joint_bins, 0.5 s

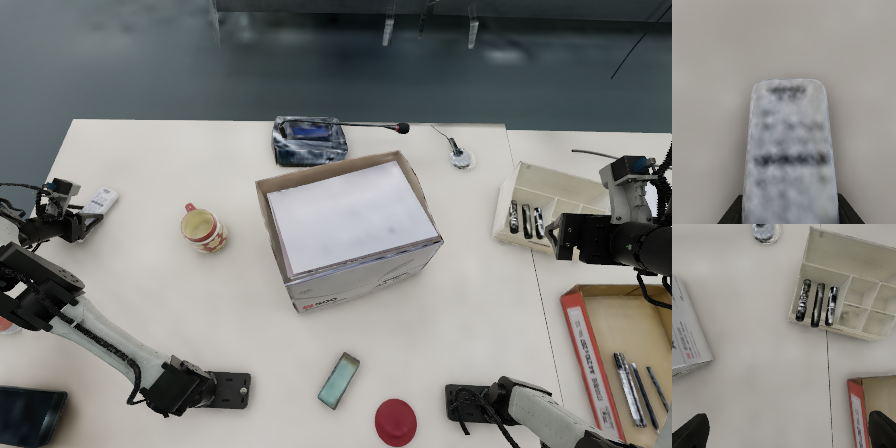R joints -13 76 99 -84 -6 -11, 273 -354 328, 49 -1 -87, 0 -100 1, 94. L joints 56 151 127 -56 44 75, 395 687 17, 65 -29 -71, -39 -92 2, 47. Camera 58 26 835, 38 2 -92, 5 -100 0

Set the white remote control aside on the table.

128 128 128 128 128 128 255 128 124 139 113 128 128 109
